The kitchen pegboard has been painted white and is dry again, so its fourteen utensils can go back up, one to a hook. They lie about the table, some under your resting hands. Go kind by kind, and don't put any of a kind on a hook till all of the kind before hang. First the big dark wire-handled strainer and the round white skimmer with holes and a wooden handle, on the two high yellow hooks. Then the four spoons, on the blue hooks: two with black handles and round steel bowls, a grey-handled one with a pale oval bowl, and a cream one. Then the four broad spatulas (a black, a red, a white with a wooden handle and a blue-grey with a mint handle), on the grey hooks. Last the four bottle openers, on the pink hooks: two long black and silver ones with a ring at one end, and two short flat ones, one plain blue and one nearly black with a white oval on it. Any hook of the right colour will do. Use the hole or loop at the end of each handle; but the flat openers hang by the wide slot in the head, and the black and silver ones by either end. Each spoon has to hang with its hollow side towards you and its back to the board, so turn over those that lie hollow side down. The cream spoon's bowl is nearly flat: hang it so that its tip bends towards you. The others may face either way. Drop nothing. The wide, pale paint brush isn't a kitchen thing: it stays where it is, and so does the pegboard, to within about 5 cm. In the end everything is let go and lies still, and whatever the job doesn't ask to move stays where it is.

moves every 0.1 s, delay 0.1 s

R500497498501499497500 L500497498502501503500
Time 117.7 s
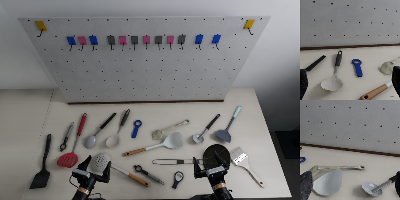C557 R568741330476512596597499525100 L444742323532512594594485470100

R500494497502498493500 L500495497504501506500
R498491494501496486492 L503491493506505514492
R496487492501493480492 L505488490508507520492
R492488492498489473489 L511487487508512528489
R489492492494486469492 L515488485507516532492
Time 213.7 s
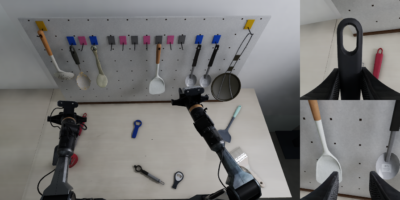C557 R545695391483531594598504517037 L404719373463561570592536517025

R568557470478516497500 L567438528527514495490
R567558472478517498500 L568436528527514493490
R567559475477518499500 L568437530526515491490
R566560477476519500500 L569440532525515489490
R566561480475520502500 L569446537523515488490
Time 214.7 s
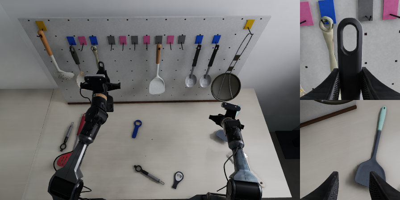C557 R606745377523583551591499460037 L452672403498504600600503502025

R560558508479516514500 L522492532505505497490
R558557513481514515500 L515498525502504499490
R554554523487511513500 L509501516501503500490
R550551532491509512500 L508501510
R541542544497505508505 L505501506
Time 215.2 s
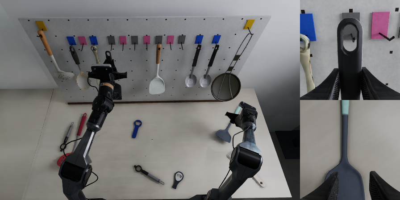C557 R630766385518594528582502443037 L456670412501500600600501499025

R534535553501502504505 L505501504
R523524553504499501500 L505501504
R514516551505498499500 L506501504
R505508537504498499500 L506501503
R497504527502497500500 L505502502
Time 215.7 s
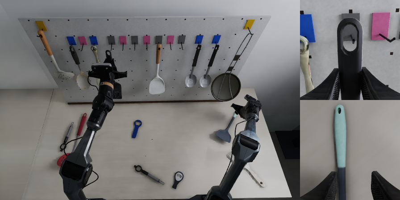C557 R646779408518593533580506440042 L457670413501500600600501499025

R493503514 L503501501
R492503505 L502501501
R492503500
R492503499
R492503499
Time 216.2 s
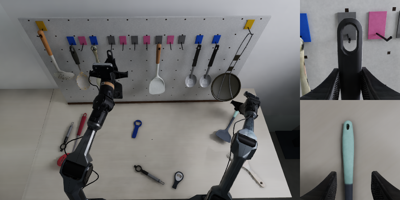C557 R646779412518592535581507441042 L457671413503500600600501497025

R492503499
R493503499
R495502500
R498501500
hold
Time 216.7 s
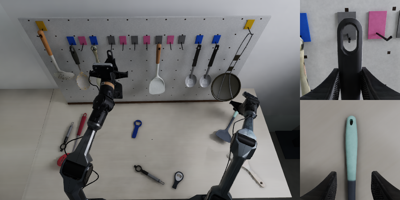C557 R644780412516593533581507442042 L457671413503500600600501497025

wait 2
R501506502 L499502502
R501511503 L498504505
R502523507 L498505507
R504531511 L499506509
R505531514 L499505510
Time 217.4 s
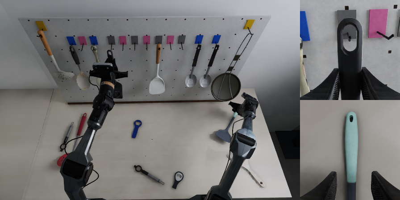C557 R644787412515594532581507442042 L457672415503500600600501497025

R505526513 L499502510
R505515511503500499495 L499501509
R504507509503500498495 L499501509
R503500507503500498500 L499501510
R502500504 L499502511
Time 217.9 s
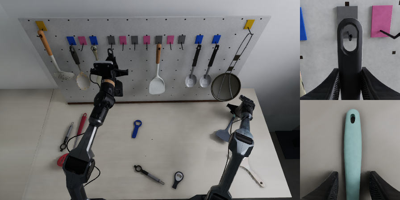C557 R645794415515593532581507442038 L457673419503499600600501497025

R502500503502500499462 L499503513
R502501503501500499462 L499503514
R502501502501500499478 L499505512
R502501502501500499482 L498507509
R502497502501500499482 L498508505
